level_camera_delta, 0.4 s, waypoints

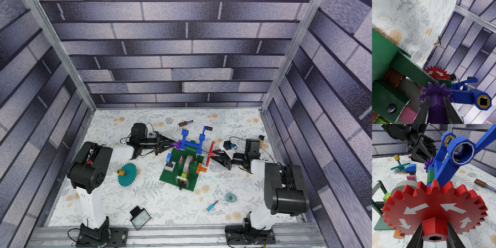R 141 776 436, -91 25 32, 33 -1 94, 30. L -68 778 504, 95 26 18, 15 -87 47, 20. Camera 903, 0 78 63, 100 0 0

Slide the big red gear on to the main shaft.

R492499504498500501470 L500500500500501500480
